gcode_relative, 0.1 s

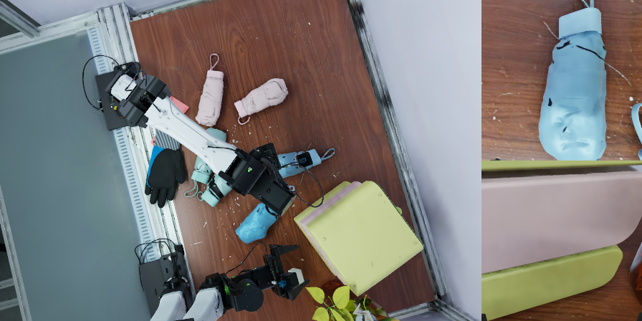R 360 -310 92, 96 -1 -26, 1 -100 6, 88. L 368 -36 125, 48 7 -88, 8 -100 -3, 82. Camera 269 -38 915, 1 6 -100, 97 -25 -1

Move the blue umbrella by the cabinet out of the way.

T2 G91 G1 X1.5 Y-0.1 Z-4.3 A0.0 B0.0 C-0.2 S81.7
